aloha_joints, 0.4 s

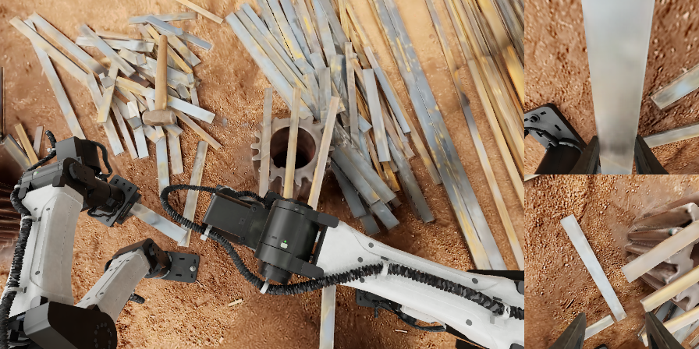R joints 76 96 93 -76 15 8, 126 22 191, 29 12 -95, 88 -42 22, 54. L joints 27 61 44 -72 -1 -40, 130 369 86, 0 1 -100, 92 -39 0, 31. Camera 49 -5 727, 29 9 -95, 12 -99 -6
[0.475, 1.069, 0.760, -1.252, -0.010, -0.700, 0.33, 1.323, 1.679, 1.624, -1.321, 0.260, 0.141, 0.58]

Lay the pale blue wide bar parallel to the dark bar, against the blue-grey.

[-0.506, 0.974, 0.850, -1.510, 0.007, -1.241, 0.00, 0.976, 1.823, 1.949, -1.511, 0.094, 0.493, 0.58]
